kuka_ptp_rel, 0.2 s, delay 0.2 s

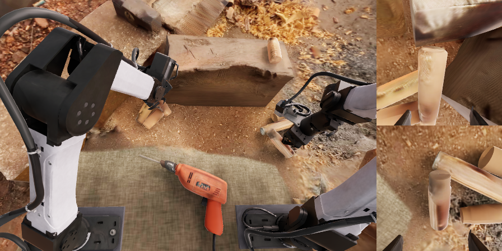R joints -28 124 52 -18 -6 -69, 277 -376 115, 6 9 -99, 67 -74 -3, 66. L joints -25 136 70 2 -20 -63, 448 104 130, 53 14 -84, 61 -75 26, 59. Camera 64 -5 768, 36 -2 -93, -1 -100 2

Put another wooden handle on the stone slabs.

L: PTP_REL {A1 0.05, A2 -0.13, A3 0.39, A4 -0.74, A5 0.28, A6 -0.37}
L: GRIP(58.0)
